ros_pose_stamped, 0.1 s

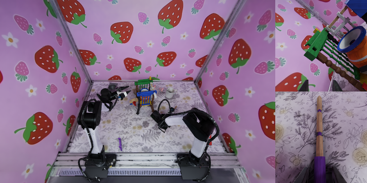R 305 -199 14, 57 -47 -67, -63 -78 1, 35. L 453 131 220, 44 -89 11, -50 -34 -79, 34. Camera -124 55 882, 64 0 -77, 0 -100 -1
right_pose: {position: {x: 0.3054, y: -0.1985, z: 0.0136}, orientation: {x: 0.862, y: -0.303, z: 0.382, w: 0.139}}
right_gripper: {position: 0.0350}
left_pose: {position: {x: 0.4529, y: 0.1307, z: 0.2201}, orientation: {x: 0.352, y: -0.569, z: 0.740, w: 0.069}}
left_gripper: {position: 0.0342}

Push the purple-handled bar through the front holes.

right_pose: {position: {x: 0.3040, y: -0.1985, z: 0.0117}, orientation: {x: 0.864, y: -0.303, z: 0.377, w: 0.140}}
right_gripper: {position: 0.0360}
left_gripper: {position: 0.0344}
